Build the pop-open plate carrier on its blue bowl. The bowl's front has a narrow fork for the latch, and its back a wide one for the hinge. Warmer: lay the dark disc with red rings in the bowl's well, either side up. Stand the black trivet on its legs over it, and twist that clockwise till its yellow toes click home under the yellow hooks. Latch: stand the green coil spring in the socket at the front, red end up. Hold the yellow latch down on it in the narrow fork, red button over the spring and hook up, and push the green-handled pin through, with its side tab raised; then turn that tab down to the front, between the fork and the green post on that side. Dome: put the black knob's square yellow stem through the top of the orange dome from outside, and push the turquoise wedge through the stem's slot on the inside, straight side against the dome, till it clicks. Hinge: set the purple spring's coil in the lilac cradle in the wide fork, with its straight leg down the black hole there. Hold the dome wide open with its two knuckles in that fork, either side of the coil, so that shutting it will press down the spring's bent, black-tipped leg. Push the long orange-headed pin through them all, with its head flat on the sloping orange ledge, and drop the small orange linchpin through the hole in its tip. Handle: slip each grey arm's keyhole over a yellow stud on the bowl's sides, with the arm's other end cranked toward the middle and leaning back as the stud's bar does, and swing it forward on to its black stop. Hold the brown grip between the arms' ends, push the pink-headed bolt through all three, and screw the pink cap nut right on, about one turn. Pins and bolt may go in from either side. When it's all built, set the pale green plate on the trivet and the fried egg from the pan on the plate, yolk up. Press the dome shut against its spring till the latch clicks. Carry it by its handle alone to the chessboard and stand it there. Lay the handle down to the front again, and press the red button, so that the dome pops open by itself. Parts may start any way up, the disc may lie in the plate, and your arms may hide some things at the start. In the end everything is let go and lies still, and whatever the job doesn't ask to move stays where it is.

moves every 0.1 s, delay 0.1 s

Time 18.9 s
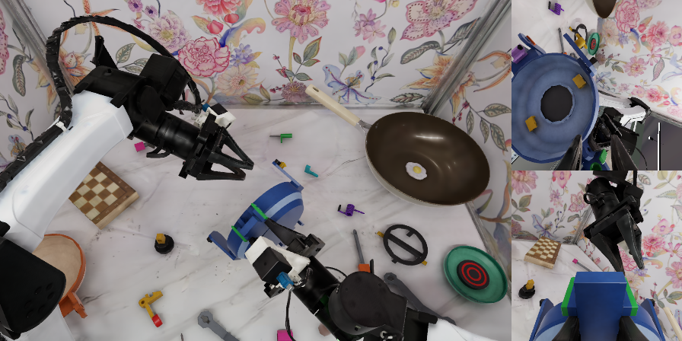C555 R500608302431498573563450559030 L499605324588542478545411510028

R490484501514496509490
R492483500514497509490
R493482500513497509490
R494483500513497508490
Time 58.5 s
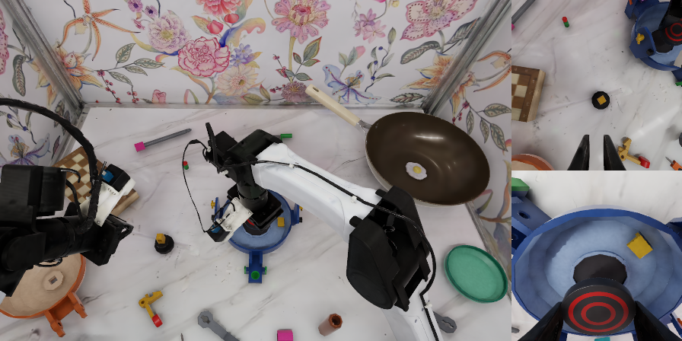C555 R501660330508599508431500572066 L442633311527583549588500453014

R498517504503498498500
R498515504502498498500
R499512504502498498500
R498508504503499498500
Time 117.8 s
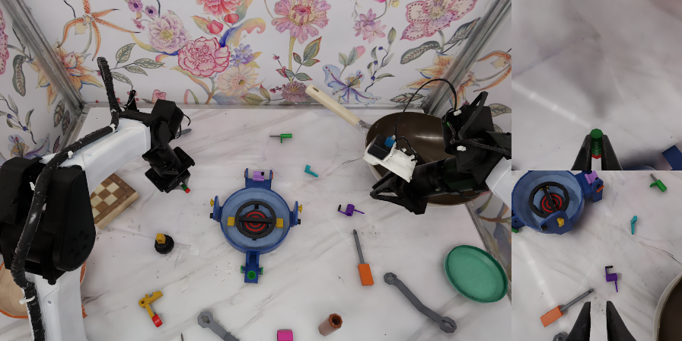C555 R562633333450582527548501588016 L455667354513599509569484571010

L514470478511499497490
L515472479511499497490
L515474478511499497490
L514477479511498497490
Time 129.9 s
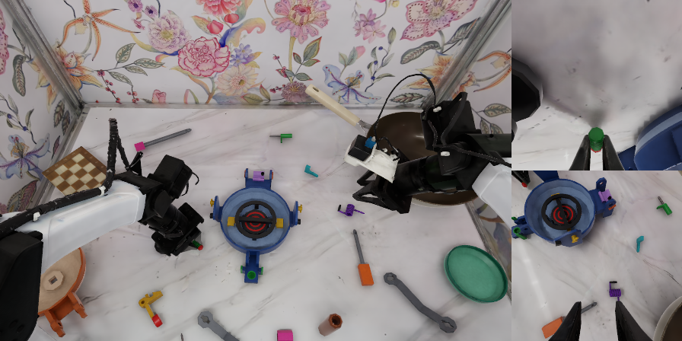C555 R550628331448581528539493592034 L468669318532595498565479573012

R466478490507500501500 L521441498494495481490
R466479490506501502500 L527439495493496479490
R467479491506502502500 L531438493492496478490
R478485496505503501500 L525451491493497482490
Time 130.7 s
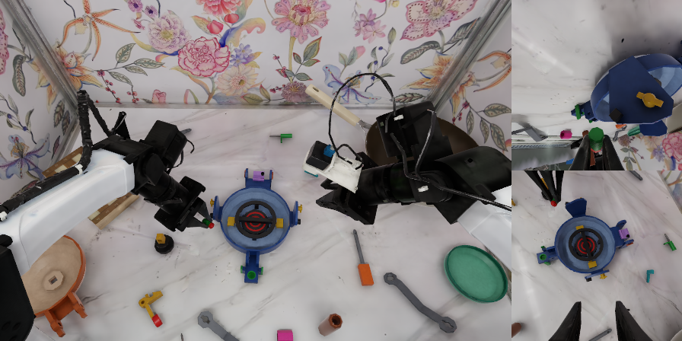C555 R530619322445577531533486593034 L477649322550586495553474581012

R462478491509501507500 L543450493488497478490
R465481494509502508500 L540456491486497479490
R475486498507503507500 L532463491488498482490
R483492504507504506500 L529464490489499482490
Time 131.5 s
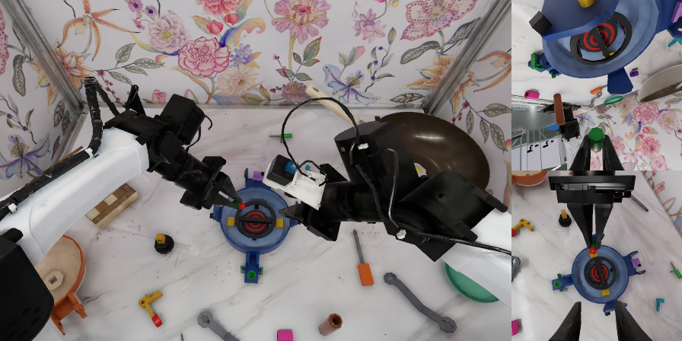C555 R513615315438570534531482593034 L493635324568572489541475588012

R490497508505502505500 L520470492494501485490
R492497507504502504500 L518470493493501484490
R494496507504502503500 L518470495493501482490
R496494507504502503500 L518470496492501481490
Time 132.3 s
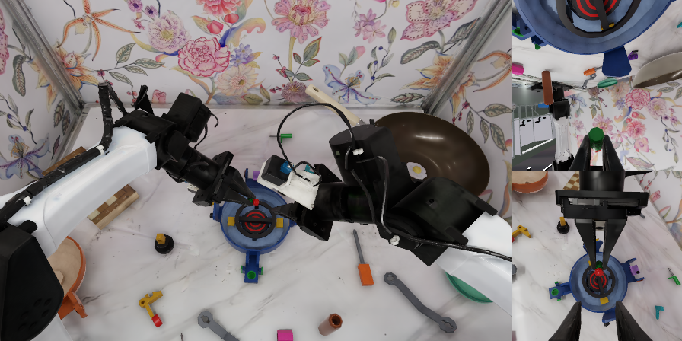C555 R511615317435566537532480592034 L500631324578560483535481592012

R499498503 L507475495499503488490
R499498502 L506476494499503489490
L505476495499502490490
L505478495499502491490
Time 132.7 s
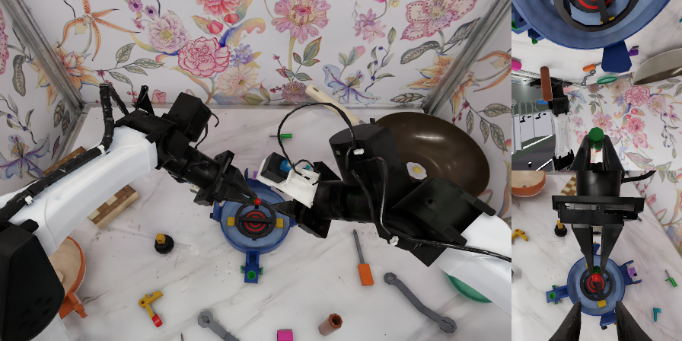C555 R510614317435565538533479592034 L501630323580558482535481592012

L504481496500502492490
L503485496500502494490
L501489496500501496490
L500491497
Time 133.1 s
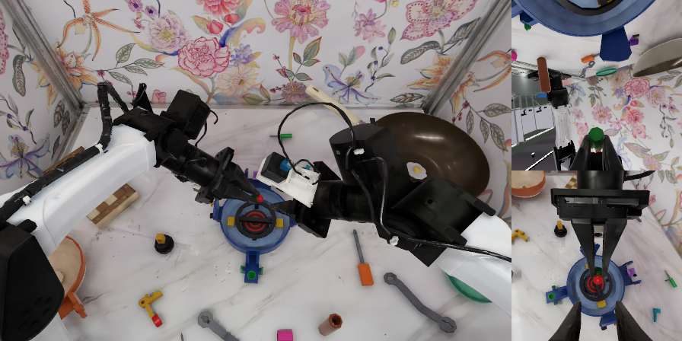C555 R510614317434565539533479592034 L502627323583552480535480592012

L499494498
L499497499
hold
hold
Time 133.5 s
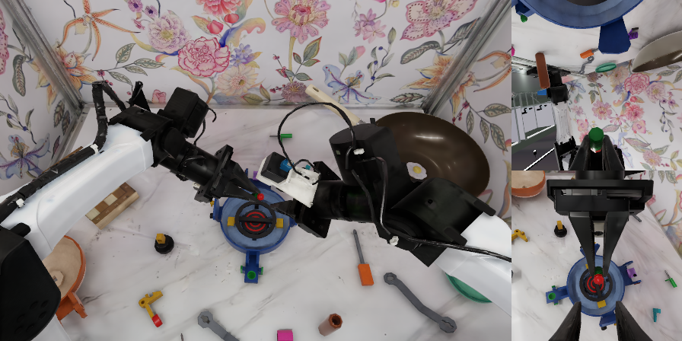C555 R510614317434565539533479592034 L502625323584551480534479591012

hold
R496503504500501499500
R493505509500503498500
R488507512500503498500
R485505513
R487497512
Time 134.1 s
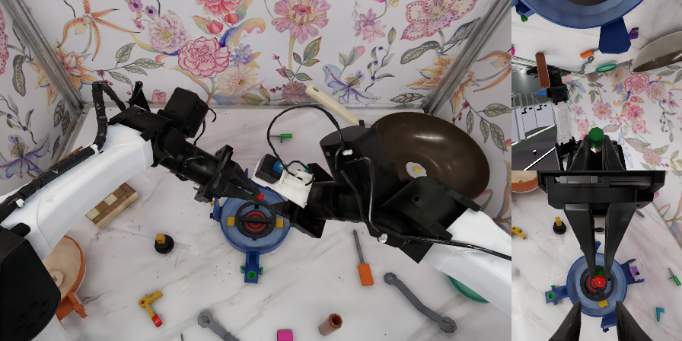C555 R509618318437568537533480592034 L502625322584551480534479591012

R488492511503501502500
R488491511504500503500
R488492510504500503500
R490496508503500502500
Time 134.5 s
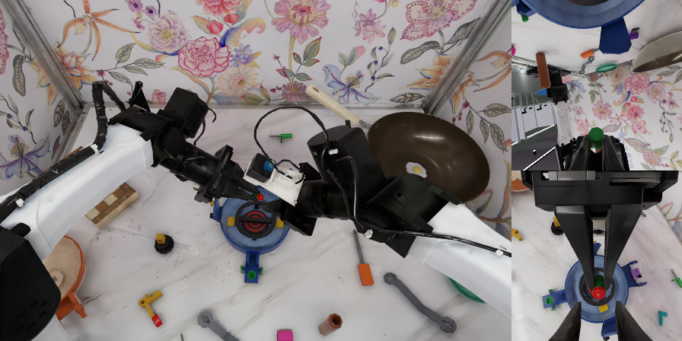C555 R506620320437568538533480592034 L502625322584551480534479592012

R491498506502500501500
R492500505501500500500
R493503504
R494501504
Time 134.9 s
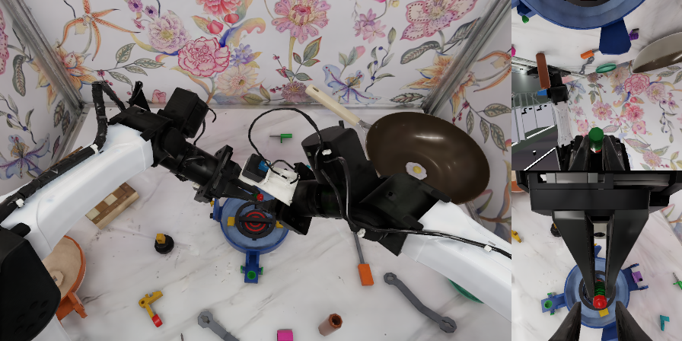C555 R504621321437568537533480592034 L502625322583552480534479592012

R495498504
R497498504
R497498504
R497499504
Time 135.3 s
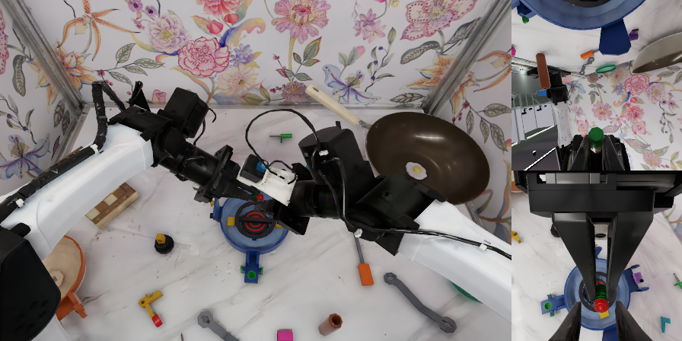C555 R504621321437568537533480592034 L502625323583552480534479592012

R498498503
R498497502
R499496501
R499496501
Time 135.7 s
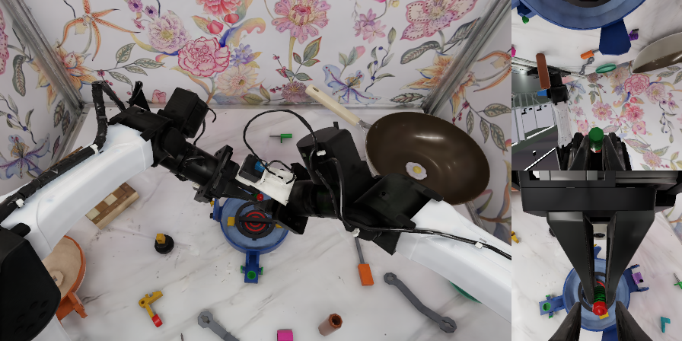C555 R503622322437568538533480592034 L502625323583552480534479592012

R499496501
R499497501
R499497501
hold
hold
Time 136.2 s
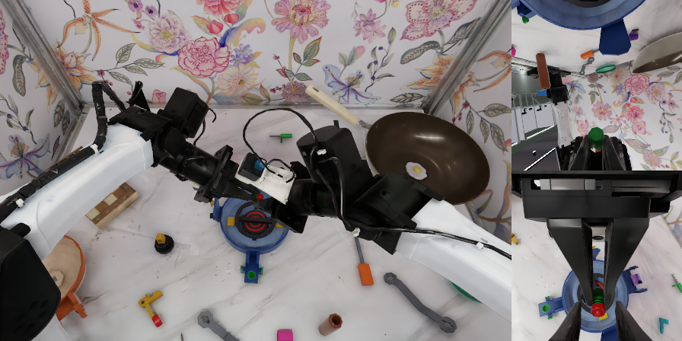C555 R503621322437567538533479592034 L502625323583552480534479592012

hold
hold
hold
R500501500499500499466
R500501499499500499466
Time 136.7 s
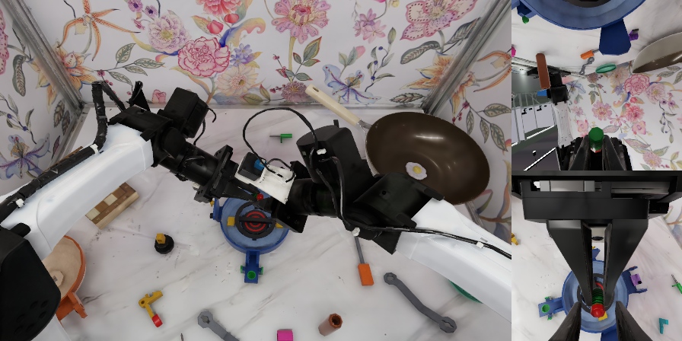C555 R503621322437567538533479592024 L502625323583552480534479592012

R501501499499500499486
R502501499500500500489
R502501499500500500489
R501501499500500500489
hold
R502501499
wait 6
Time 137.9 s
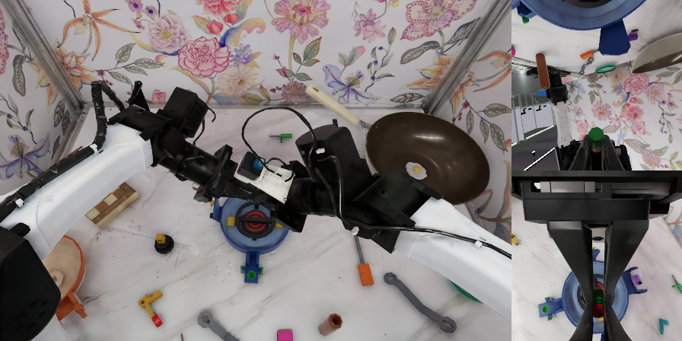C555 R502621322437567538533479592012 L501625323583552481534479592012

hold
hold
hold
L500500500500500500514
L500500500500500500510
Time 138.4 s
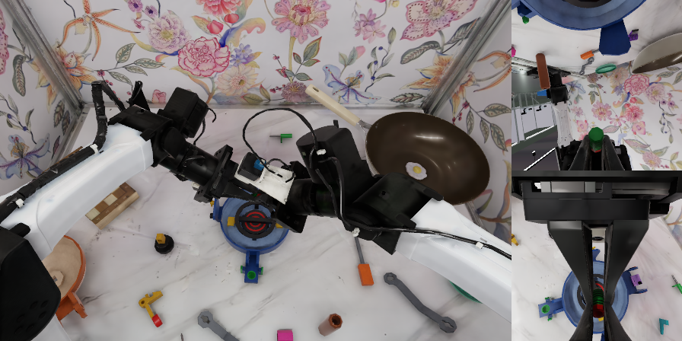C555 R503621322437567538533479592012 L502625323583552481534479592013

L500500500500500500508
hold
R499498500
R499498500
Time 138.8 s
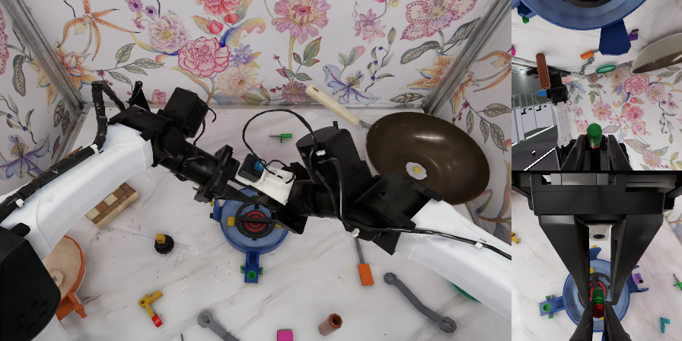C555 R503621322437568538533479592012 L502625323583552481534479592022

R499498501
R499498501
R499498501
R499498501
R499498501
R499498500
R499498500
R499498501
R499498501
R499498501
R499498500
R499498501
R499498501
R499498501 L494496501
R499498501 L487492502
L479487504
L473485505
L472488503504501505500
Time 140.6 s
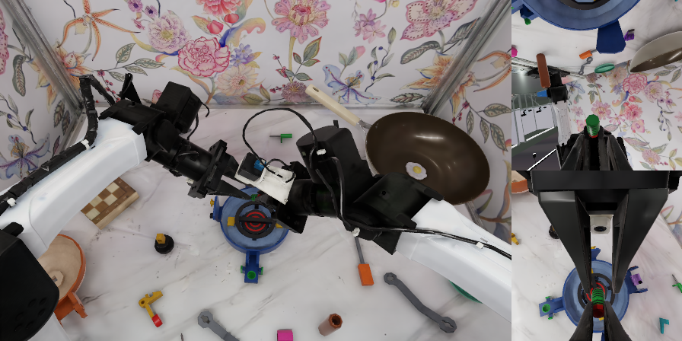C555 R503621322437567538533479592012 L498622324583552482534477591022

L472494500508502511500
R500505497496498492490 L470502499511503517500
R499510493492496485490 L465507500513504521500
R498522486489495479490 L458511501515504523500
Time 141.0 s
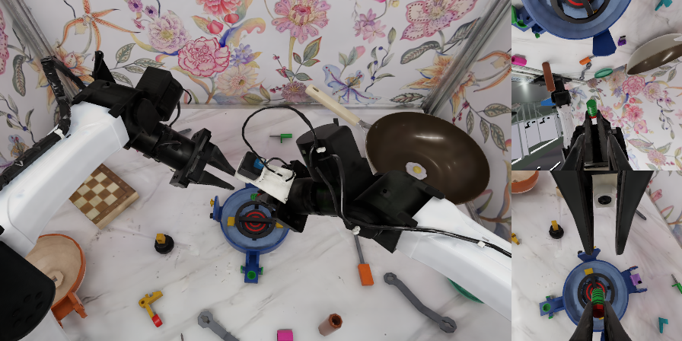C555 R502619322437568537532479592012 L491618326579560487537471588022

R501540476486494473490 L453513502516504524500
R506555469484495470490 L451515500515504524500
R508558468485495470490 L450512500515505523500
R510547474488497476490 L460509499512505519500
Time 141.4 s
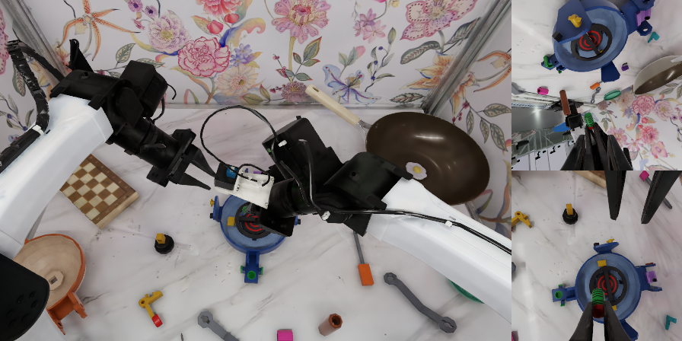C555 R498626316449582525521483596012 L479621328565576494546467582022

R510545476490498477490 L460512498510505519500
R509543477491498478490 L460515498509505519500
R507541479491498480490 L462515498508505518500
R508545478490498478490 L459516498509505519500
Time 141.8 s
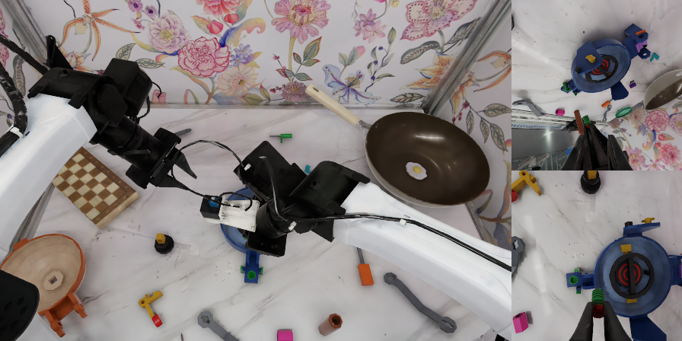C555 R497639308467593514512490599012 L467623329550586501556466576022

R509547479490498477490 L458516499510506521500
R509541482491498479490 L462514499509505519500
R511543484490498477490 L460514502510506520500
R513541487490498477490 L460514504510506521500
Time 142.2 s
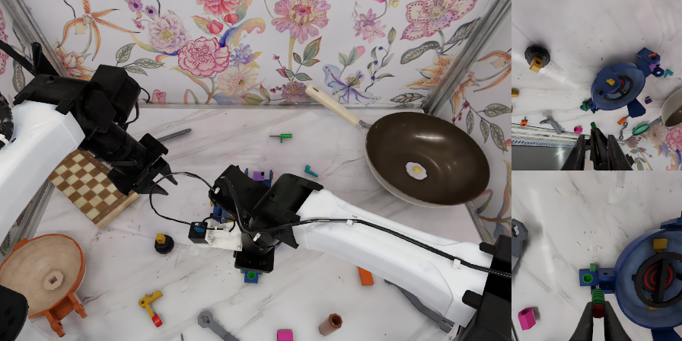C555 R496649303480598506507495600012 L458627329538592505564470571022

R513535489492498479490 L466513503508505518500
R515533490494499484490 L468512504508506519500
R517528491496500488490 L471510503508506519500
R515526493497500491490 L472510503508506519500
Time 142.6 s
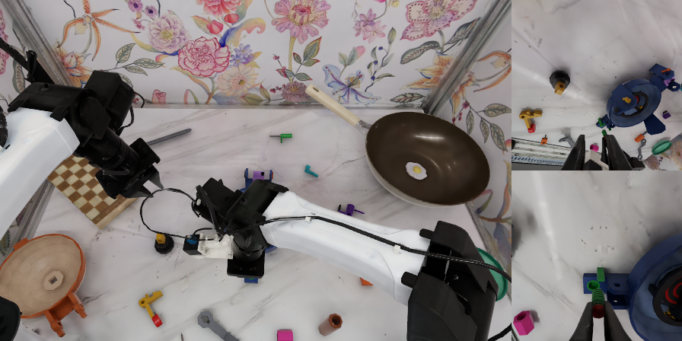C555 R495658302492600500504500600012 L451630329524597509572476565022

R516526493497501491490 L478506502506505515500
R514522494497501492490 L480505503506504514500
R513518494498500492490 L482504502505504514500
R513516494498500492490 L482505501505504515500
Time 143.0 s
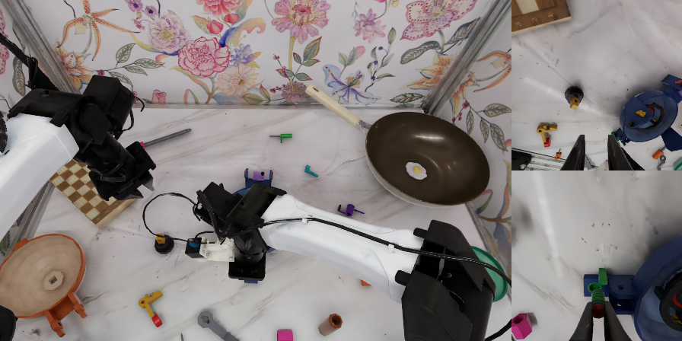C555 R496660302493600500504500600012 L445633330511598513578483560022

R514516494497501492490 L483504501505504515500
R515516493497501492490 L485503501505503513500
R513514493497501493490 L484503501505505517500
R509509496498500495490 L484503501506506522500
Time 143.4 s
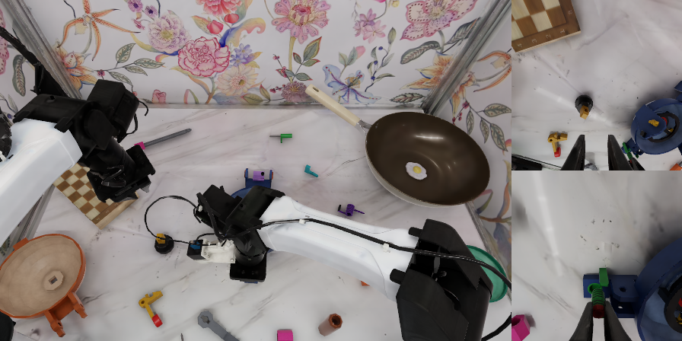C555 R497663301496600499505501600012 L442634330503599516581489557022

R504503498 L486502501505505519500
R503500498 L488500501504503514500
R502499498 L488498502503500509500
R502499499 L489498501503499507500
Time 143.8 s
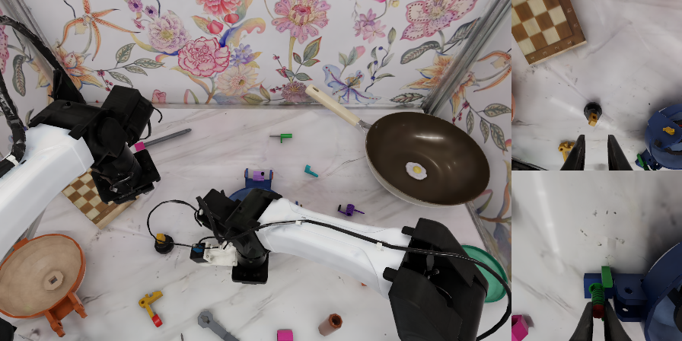C555 R499665301499600498505502600012 L442634330491598518586498552022

L491499500502500505500
L491499500502500505500
L493499500502500504500
L496499500
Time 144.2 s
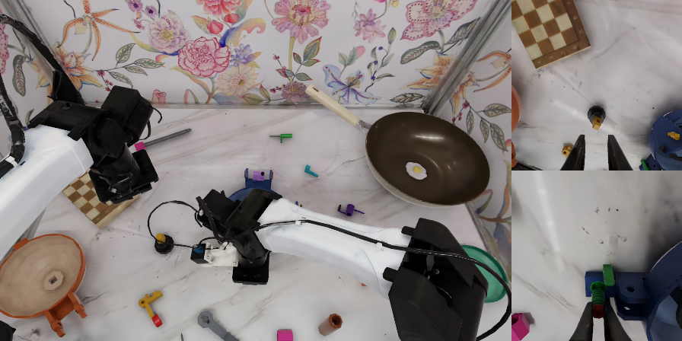C555 R499665301500600498505502600012 L440634330487597520586501552022

L498500500
hold
hold
hold
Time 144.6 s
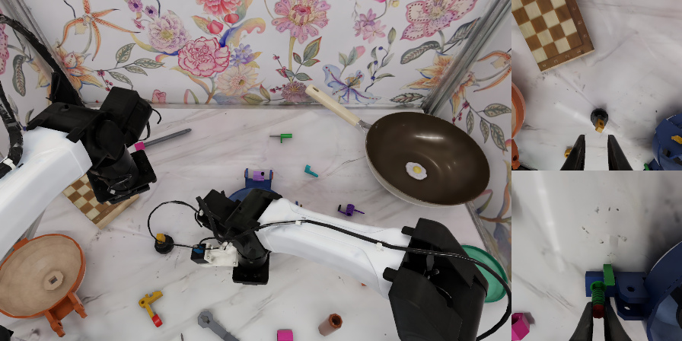C555 R499665301500600498505502600012 L439634331485597521585502552022

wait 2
R497501501
R495502502
R495503502501500501490
R495504502
R496505502
R497506501
R499506503500500500490
R500505505500501500490
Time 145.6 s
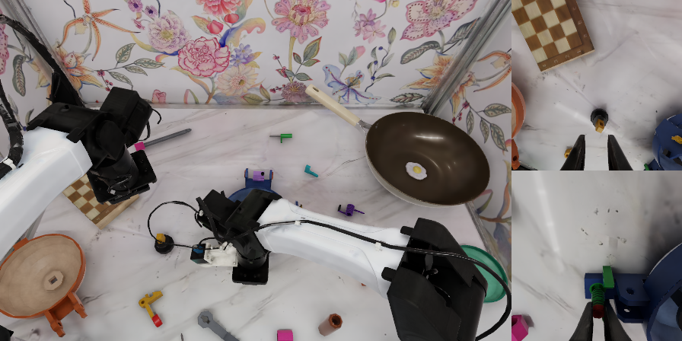C555 R499665301499600498505502600012 L439634331485597521585502552022

R497504503
R493504500
R494503498
R495502499501500501490
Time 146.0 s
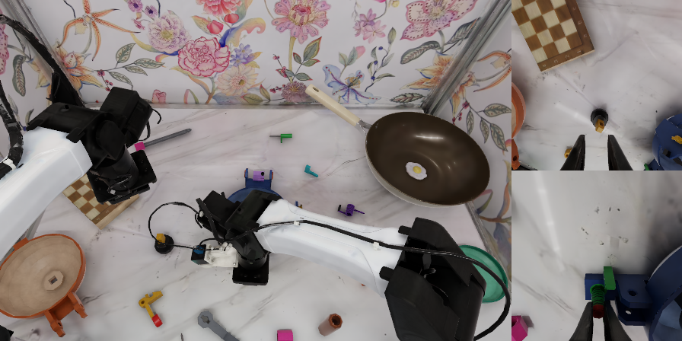C555 R499666301500600498505502600012 L439634331485597521585502552022

R499502500
R502502502
R501502504
R499501506
R498502502
R497504500
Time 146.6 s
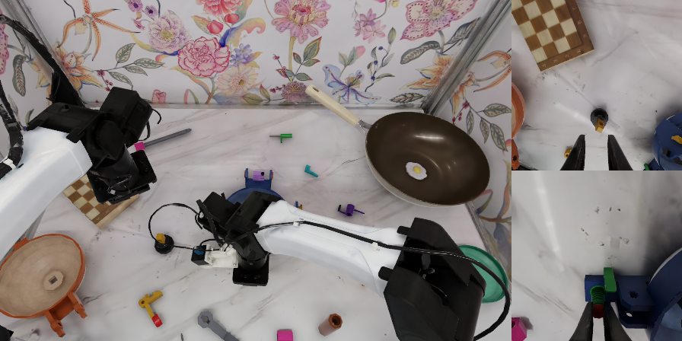C555 R499667301500600498505502600012 L439634330486597521585501552022

R497506499
R497506500
R498505500
R498504501
R498504501
R498504501
R498504501
R499504500
R499504500
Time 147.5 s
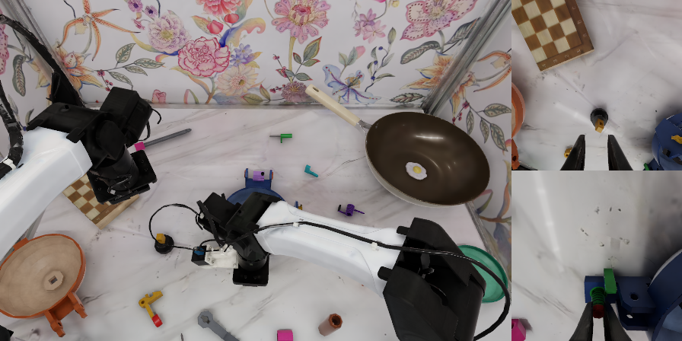C555 R499667301500600498505502600012 L439634330486597521585501552022

R499503500
R499502500
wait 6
R499501500499500499514
R500501500499500499507
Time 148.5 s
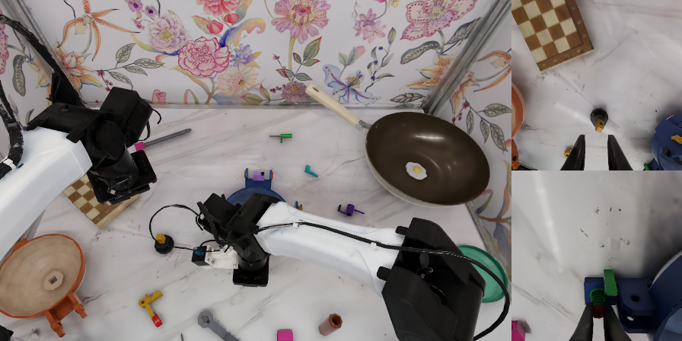C555 R499668301500600498505502600012 L439634330486597521585501552022

R500501500499500499505
R500496500
R499491501
R499491501
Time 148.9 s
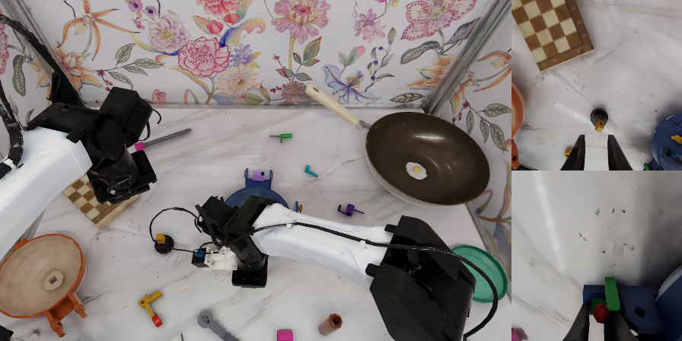C555 R499670301501600497505503600019 L439634330486597521585501552022

R499491501
R499487501 L489503490501498500506
R500483500 L477506481502496501506
R501480500 L468507473503495502500
R501482500 L474502483504496502500
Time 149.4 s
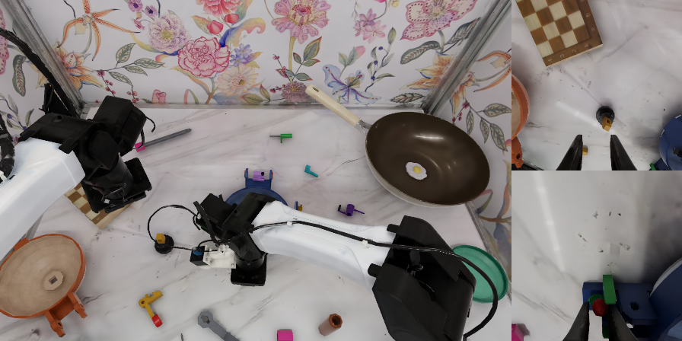C555 R498668301501600498505502600019 L434636324485597520584502555027

R502481500501501501500 L475503486505497502500
R501479500501503501500 L473506486506497503500
R501477500501504501500 L466509478505496504500
R500480500501503501500 L474504485505497504500
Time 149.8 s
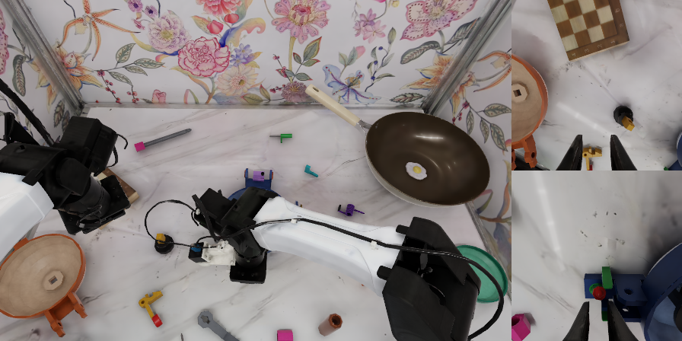C555 R498664301500600498506502600019 L427638317484596523581500558027

R500483502502507501515 L474503487505498504500
R500486504503512500515 L472505486505498504500
R499486506504515500509 L466509479505496504500
R499488506504513500500 L474505485504498504500
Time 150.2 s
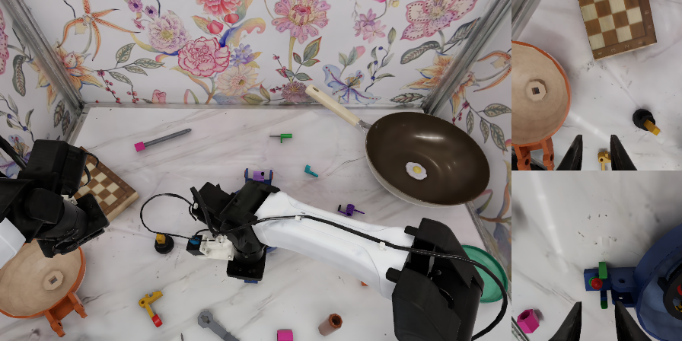C555 R497660302499600499513501599033 L418640309481595526579499562027

R501489508504514500500 L475504487504499504500
R503490511504515499500 L473505486504499504500
R503489515504517499500 L467509479504497504500
R503491513504514500500 L477505485504499503500
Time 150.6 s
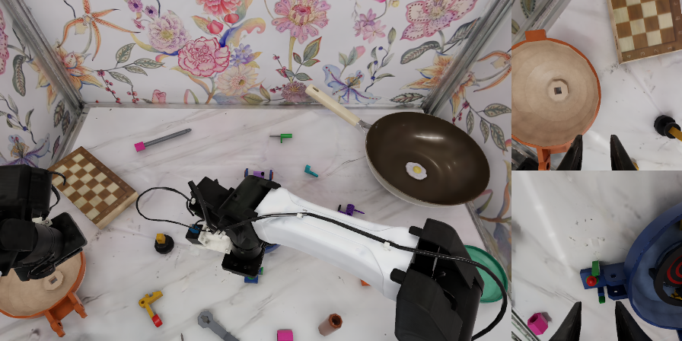C555 R496657304499600502526499596033 L409642301477593528575499566027

R505495515503514499500 L478504487504501503500
R509498517503516498500 L475505486504501502500
R508496521504518498500 L469508479504499503500
R507498518503514498500 L478505486504501502500
